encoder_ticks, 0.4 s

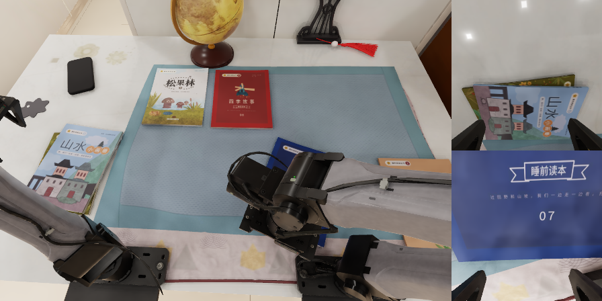R joints 61 68 33 -54 0 83, 72 -90 19, 0 0 -100, -38 -93 0, 92. L joints 51 108 92 -73 2 -34, 228 506 105, 1 -1 -100, 99 -10 1, 91. Camera -45 -5 545, 51 5 -86, 5 -100 -2
2738,2826,2427,1430,2052,2996,92,2623,3282,3099,1215,2068,1666,91

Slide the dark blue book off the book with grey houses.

2739,2830,2417,1446,2050,2996,92,2621,3278,3094,1220,2065,1670,92
